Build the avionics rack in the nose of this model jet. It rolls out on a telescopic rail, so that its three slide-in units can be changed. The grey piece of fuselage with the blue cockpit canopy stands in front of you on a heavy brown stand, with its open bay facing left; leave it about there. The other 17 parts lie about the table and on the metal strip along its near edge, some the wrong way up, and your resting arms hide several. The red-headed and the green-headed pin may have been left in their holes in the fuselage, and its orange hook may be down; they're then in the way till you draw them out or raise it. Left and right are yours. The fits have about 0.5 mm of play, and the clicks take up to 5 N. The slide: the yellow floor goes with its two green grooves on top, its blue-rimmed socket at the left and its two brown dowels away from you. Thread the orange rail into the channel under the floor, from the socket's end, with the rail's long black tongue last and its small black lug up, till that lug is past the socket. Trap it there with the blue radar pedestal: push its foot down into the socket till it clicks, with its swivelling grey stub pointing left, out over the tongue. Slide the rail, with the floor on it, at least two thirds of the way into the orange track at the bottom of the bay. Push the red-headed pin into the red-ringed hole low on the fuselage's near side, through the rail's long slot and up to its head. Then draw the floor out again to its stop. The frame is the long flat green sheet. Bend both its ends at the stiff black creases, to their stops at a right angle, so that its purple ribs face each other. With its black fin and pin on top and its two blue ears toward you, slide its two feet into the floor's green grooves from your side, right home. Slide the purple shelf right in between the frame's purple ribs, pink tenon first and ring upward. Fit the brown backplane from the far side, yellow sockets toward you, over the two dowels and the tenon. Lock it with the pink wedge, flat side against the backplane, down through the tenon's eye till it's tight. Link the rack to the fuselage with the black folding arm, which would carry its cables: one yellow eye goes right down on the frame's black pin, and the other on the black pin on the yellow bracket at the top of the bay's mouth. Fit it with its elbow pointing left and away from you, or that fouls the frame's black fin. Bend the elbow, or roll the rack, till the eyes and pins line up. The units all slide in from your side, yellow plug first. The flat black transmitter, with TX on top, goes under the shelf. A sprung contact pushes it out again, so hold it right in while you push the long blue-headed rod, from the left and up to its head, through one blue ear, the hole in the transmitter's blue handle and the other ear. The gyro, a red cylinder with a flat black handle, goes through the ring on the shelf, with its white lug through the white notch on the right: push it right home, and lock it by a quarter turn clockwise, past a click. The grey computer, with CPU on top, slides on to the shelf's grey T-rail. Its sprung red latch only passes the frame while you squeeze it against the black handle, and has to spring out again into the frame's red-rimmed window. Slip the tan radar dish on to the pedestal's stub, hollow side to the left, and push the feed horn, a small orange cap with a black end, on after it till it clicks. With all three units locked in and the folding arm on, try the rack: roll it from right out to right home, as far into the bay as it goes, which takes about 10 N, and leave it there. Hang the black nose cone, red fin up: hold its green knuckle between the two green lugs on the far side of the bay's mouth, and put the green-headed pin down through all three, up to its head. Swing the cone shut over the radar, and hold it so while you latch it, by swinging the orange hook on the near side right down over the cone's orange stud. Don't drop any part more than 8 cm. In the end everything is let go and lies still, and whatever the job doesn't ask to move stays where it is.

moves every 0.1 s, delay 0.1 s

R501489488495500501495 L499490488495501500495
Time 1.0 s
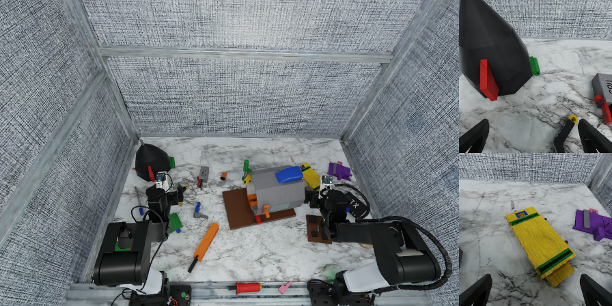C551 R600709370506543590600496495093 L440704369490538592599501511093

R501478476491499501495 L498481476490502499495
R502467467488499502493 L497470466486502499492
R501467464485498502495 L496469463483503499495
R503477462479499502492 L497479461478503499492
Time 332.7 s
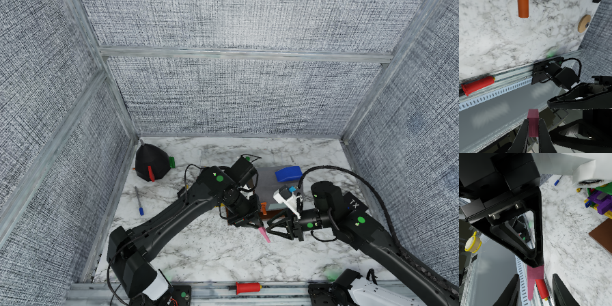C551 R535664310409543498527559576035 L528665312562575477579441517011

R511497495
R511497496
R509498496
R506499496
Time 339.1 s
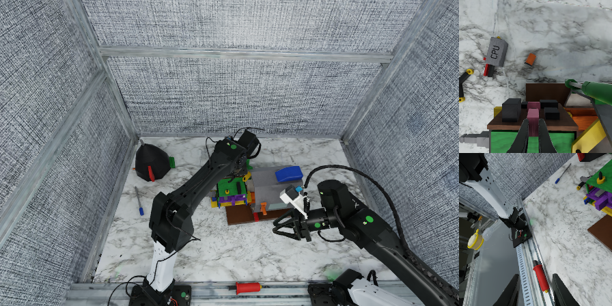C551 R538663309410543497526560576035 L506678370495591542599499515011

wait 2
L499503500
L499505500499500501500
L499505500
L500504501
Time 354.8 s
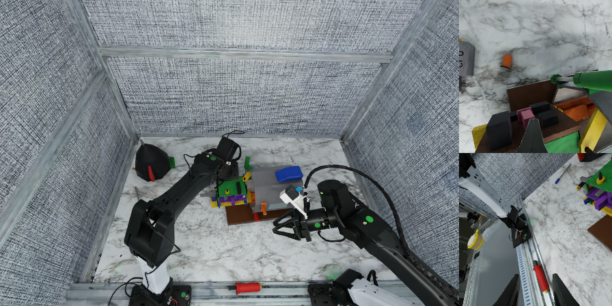C551 R538663309410543497526560576035 L506684370526586545596473495000

L495517489493500504500
L494519488492500504500
L494521486491500505500
L493524485490500505500
L492526484490500506500
L491529483489500506500
L491531481488500507500
L490533479487500508500
L489535477485500508500
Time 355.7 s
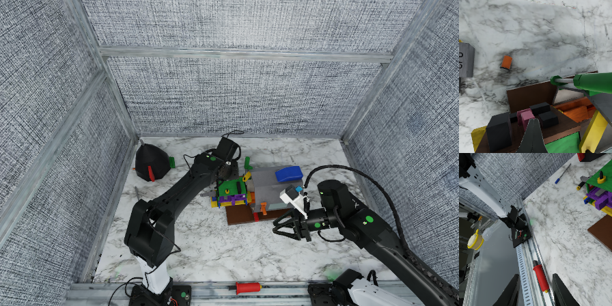C551 R538663309410543497526560576035 L506684371526585545596473495000

L488538476485500509500
L488540475484500509500
L487542473483500510500
L486545472482500510500
L486547471481500511500
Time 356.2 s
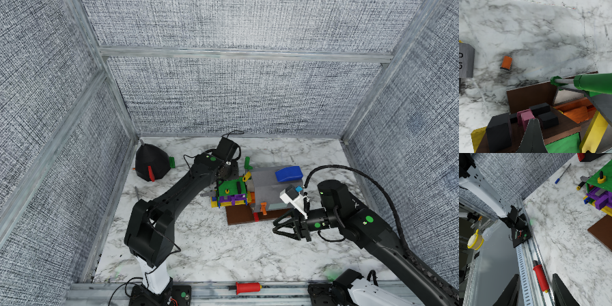C551 R538663309410543497526560576035 L506684371526585546596473495000

L485549470480500511500
L485551468479501512500
L484553467478501512500
L483556466478500513500
L483555466478500513500
L483555466478500513500
L483555465477500513500
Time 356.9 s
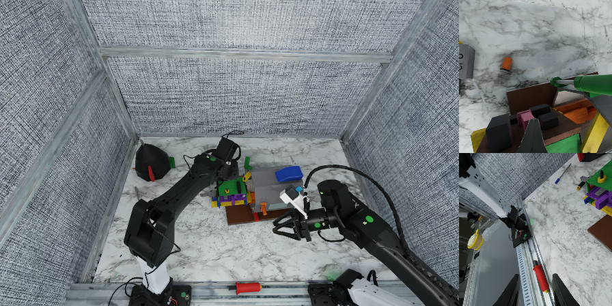C551 R538663309410543497526560576035 L506684371527585546596473495000

L483555465477500513500
L483555465477500513500
L483555465477500513500
L483555465477500513500
L483555465477500513500
L483555465477500513500
L483555465477500513500
L485549468479500511500
L486543471482500510500
L488537474484500509500
L490531477486501508500
L492525480487501507500
L494519483490501505500
L495513486492501504500
L497508488493500503500
L498502490495501502500
L499495493497500501500
L499484493497500501500
L499472494
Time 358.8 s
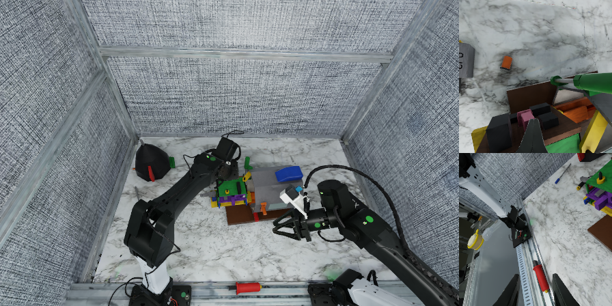C551 R538663309410543497526560576035 L506684371526585545596473495000

L500474496
L501485496
L499501494497500502500
L499503494497500502500
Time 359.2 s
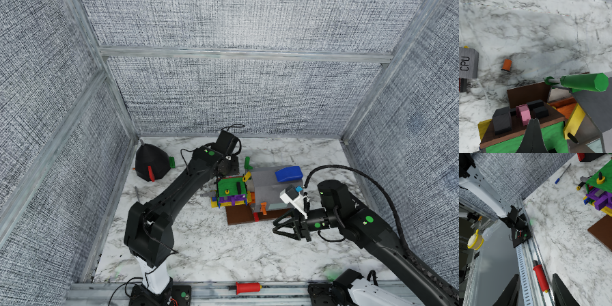C551 R538663309410543497526560576035 L506676371527585546596473495000

L501501496
L501501497
hold
hold
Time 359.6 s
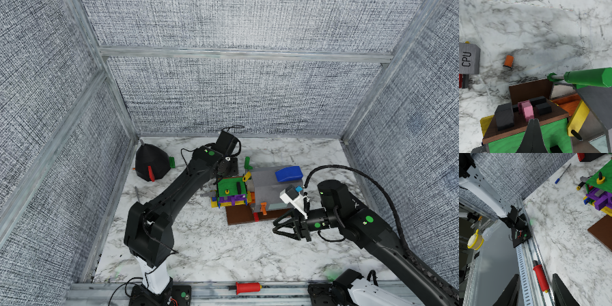C551 R538663309410543497526560576035 L505677369526586544596474496000

L501499501
hold
hold
hold
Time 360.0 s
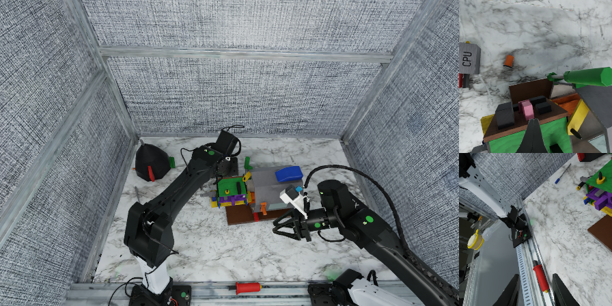C551 R538663309410543497526560576035 L505677369526586544596474496000

L476503491498496503514
L450506480495493506509
L429510469493490508512
L415507464493488510505
L420517467493489510513
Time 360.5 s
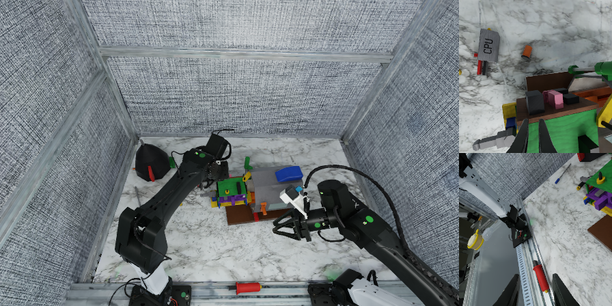C551 R538663309410543497526560576035 L492679364519590540597478505013

L427532470492490511509
L436554480490491511511
L443565489490492510507
L450567503493494509509
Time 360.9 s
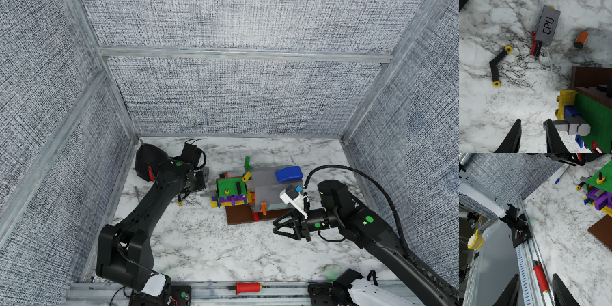C551 R538663309410543497526560576035 L467691355503595532597489522030

L455569512495495508505
L463562515496497507500
L470551513497498506500
L482529509500500505500
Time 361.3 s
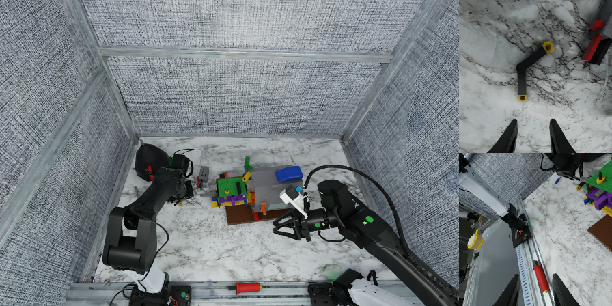C551 R538663309410543497526560576035 L456709358496597524596497528034

L490514504501501503500
L494508498
L495508495
L494508493
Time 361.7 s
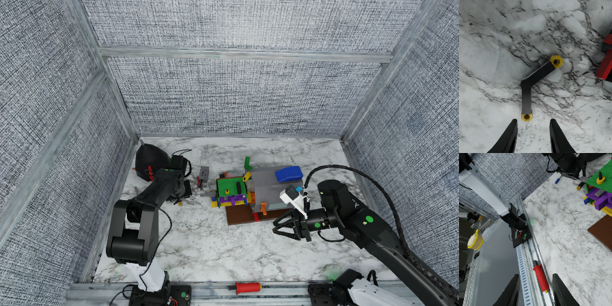C551 R538663309410543497526560576035 L454712361495596527596498528034

L494509492497500502500
L495507492498500502500
L497505495
L498502497
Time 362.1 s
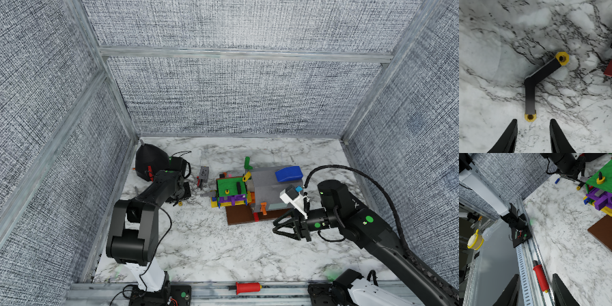C551 R538663309410543497526560576035 L453715359493597525596500528034

hold
hold
hold
hold
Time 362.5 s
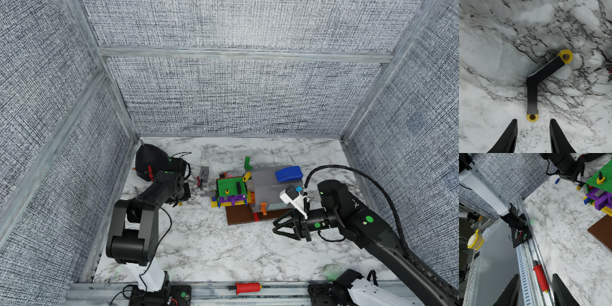C551 R538663309410543497526560576035 L453715359493597525596500528034

L500503501499500499500
L499507502
L499511502499499499500
L500515503
L501514501
L501513501
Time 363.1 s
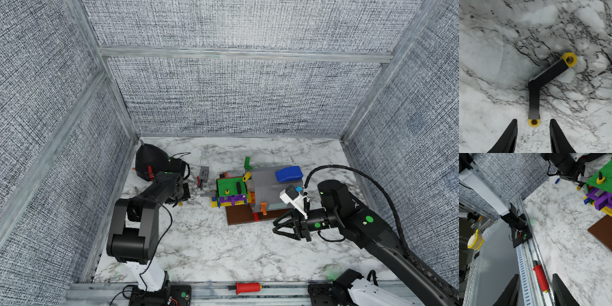C551 R538663309410543497526560576035 L452717360492597525596500528034

L501512502
L501512502498499499500
L501514502
L501514502
